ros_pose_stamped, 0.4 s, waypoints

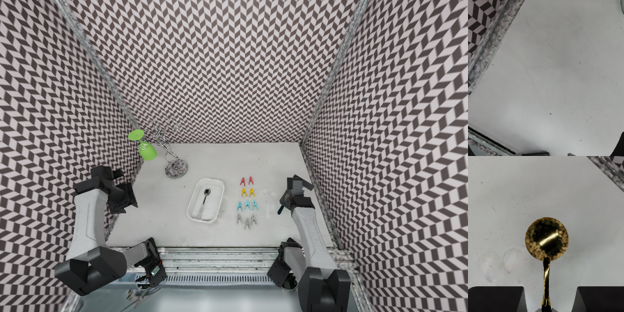R 232 -329 97, 54 -21 -82, -56 -82 -16, 9. L 174 389 176, 26 15 -95, 50 -87 0, 49. Camera -113 -88 881, 64 2 -77, 0 -100 -2
right_pose: {position: {x: 0.2325, y: -0.3287, z: 0.0970}, orientation: {x: 0.903, y: -0.303, z: 0.304, w: 0.015}}
right_gripper: {position: 0.0088}
left_pose: {position: {x: 0.1740, y: 0.3887, z: 0.1761}, orientation: {x: -0.955, y: -0.255, z: -0.146, w: 0.037}}
left_gripper: {position: 0.0488}

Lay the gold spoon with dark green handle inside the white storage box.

right_pose: {position: {x: 0.2457, y: -0.1832, z: 0.1386}, orientation: {x: 0.928, y: -0.244, z: 0.276, w: 0.048}}
right_gripper: {position: 0.0000}
left_pose: {position: {x: 0.1738, y: 0.3885, z: 0.1761}, orientation: {x: -0.955, y: -0.255, z: -0.146, w: 0.037}}
left_gripper: {position: 0.0484}
